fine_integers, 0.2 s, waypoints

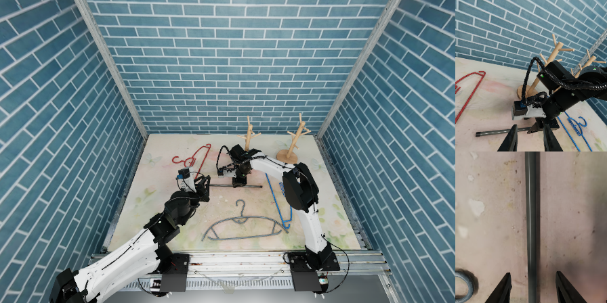R 362 5 45, 3 28 -96, 100 -4 2, 42. L 257 137 259, 91 -40 -14, -30 -85 44, 26. Camera -124 65 892, 63 -2 -77, -2 -100 2
36161,485,4458,-21195,-20456,-3203,4245,25741,13663,25885,20291,456,15913,2602

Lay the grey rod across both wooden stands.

36092,604,1281,-21346,-20364,-2877,4246,25741,13663,25885,20283,480,15898,2558
